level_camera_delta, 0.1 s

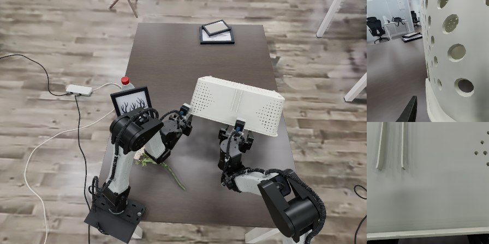R 210 783 490, 38 9 92, 92 -2 -38, 80. L 12 834 595, 46 11 88, 87 12 -47, 31. Camera 929, -1 84 55, 100 1 0

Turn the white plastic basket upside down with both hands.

R499497501502500501500 L504471505510500493501
